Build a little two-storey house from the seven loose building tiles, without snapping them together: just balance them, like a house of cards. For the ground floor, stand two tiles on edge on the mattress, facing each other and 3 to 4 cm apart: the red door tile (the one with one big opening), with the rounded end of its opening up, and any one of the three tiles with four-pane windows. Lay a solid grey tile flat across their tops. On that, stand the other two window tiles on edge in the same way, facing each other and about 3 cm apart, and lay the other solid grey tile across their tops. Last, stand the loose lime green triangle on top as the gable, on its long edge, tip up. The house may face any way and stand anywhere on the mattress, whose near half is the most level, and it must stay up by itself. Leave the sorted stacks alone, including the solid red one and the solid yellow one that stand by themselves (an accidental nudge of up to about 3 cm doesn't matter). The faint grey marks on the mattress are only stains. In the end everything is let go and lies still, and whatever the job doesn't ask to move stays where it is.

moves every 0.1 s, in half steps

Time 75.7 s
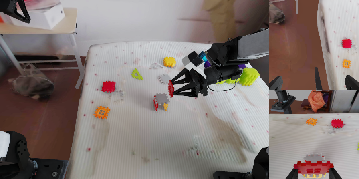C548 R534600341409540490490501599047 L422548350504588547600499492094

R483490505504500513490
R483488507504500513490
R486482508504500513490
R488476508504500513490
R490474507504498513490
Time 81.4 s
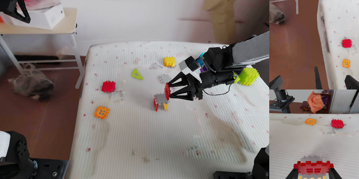C548 R532604341408538491490499599047 L422548350504588547600499492094

hold
R500506500
R500508500
R500510500
R500510500
R498506501
R499504502
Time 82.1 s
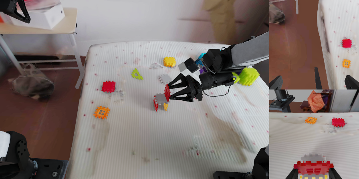C548 R532606341408538491490500599047 L422548350504588547600499492094

R499502502502500499540
R499502502502502499540
R501500502500502500540
R501500502500500500510
R500496506502500499505
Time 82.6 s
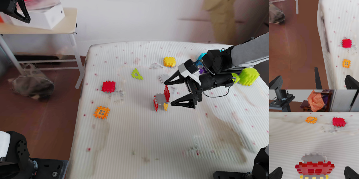C548 R532606340408538491490500599093 L422548350504588547600499492094

R500496506
R500496506
R500496506
R500496506
R500496506
R500496506
R500496506
R500496506
R499496504
R499496502
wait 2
R513488503 L515518494494514502500
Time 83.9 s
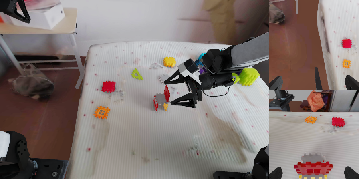C548 R532606341408538491490499599094 L422548350504588547600499492094

R528476505 L530536490486528502500
R552466500499510496500 L541552484480540503500
R573462492500522492500 L547558483478544504500
R562468483498520492500 L535548484482536503500
R563466474499524488500 L535546484482534503500
